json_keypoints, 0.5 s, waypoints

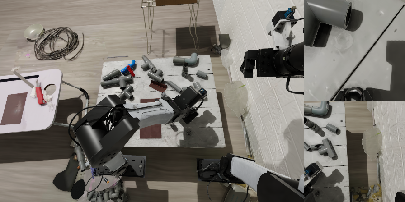R 273 -254 306, 45 1 -89, 0 -100 -1, 95. L 249 -87 15, 31 -37 -87, -77 -64 0, 24. Camera 0 0 700, 39 12 -91, 5 -99 -11
{"right": {"points": [218.6, -255.0, 412.5, 273.3, -196.6, 306.2, 272.7, -311.2, 304.8]}, "left": {"points": [211.1, -42.4, 119.2, 231.9, -101.4, 14.5, 265.6, -73.1, 14.5]}}

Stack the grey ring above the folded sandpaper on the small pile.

{"right": {"points": [218.6, -254.8, 412.5, 273.3, -196.4, 306.2, 272.8, -311.0, 304.8]}, "left": {"points": [210.4, -42.5, 119.1, 234.0, -98.2, 14.0, 260.4, -76.0, 13.8]}}
